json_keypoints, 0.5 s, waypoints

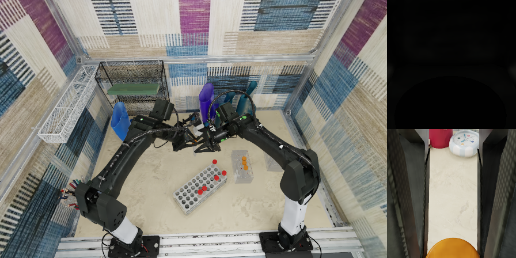R 316 44 245, -20 87 -45, 98 21 -2, 35. L 315 52 288, 14 -74 -66, -98 -20 1, 20. Camera -107 58 887, 63 -1 -78, -3 -100 -1
{"right": {"points": [339.4, -60.9, 299.2, 289.2, 37.9, 245.7, 342.7, 49.4, 244.7]}, "left": {"points": [297.5, 140.6, 367.8, 295.2, 48.2, 288.7, 334.3, 56.3, 288.2]}}

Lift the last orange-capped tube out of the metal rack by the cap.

{"right": {"points": [338.5, -61.5, 297.0, 302.0, 39.6, 241.6, 331.4, 45.5, 241.1]}, "left": {"points": [296.9, 141.1, 366.0, 287.8, 47.5, 286.7, 340.4, 58.3, 286.1]}}
